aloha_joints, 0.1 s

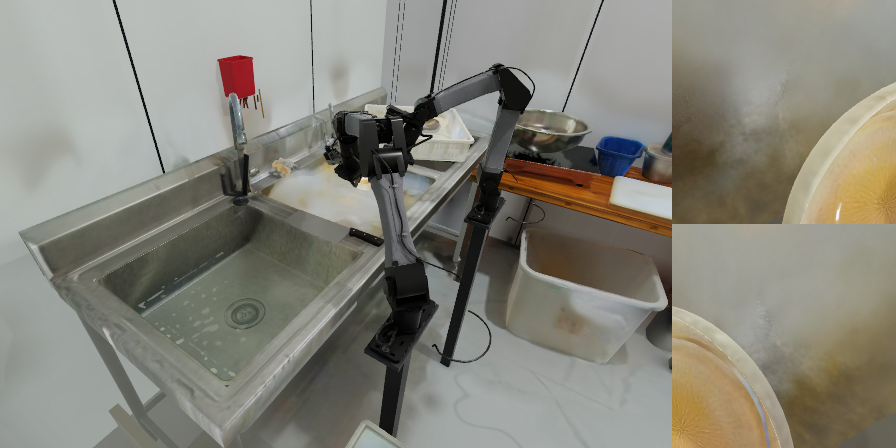R joints 24 86 61 -42 3 74, 312 -173 171, 35 12 -93, -71 -62 -35, 5. L joints -41 132 121 -61 13 -35, 373 -61 168, 8 -37 -93, -16 -92 35, 6. Camera -193 848 707, 48 -68 -55, -82 -58 0
[-0.715, 2.302, 2.119, -1.059, 0.234, -0.613, 0.06, 0.426, 1.506, 1.060, -0.732, 0.053, 1.291, 0.06]

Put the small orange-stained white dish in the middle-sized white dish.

[-0.718, 2.286, 2.107, -1.047, 0.229, -0.614, 0.03, 0.419, 1.508, 1.064, -0.731, 0.034, 1.291, 0.00]
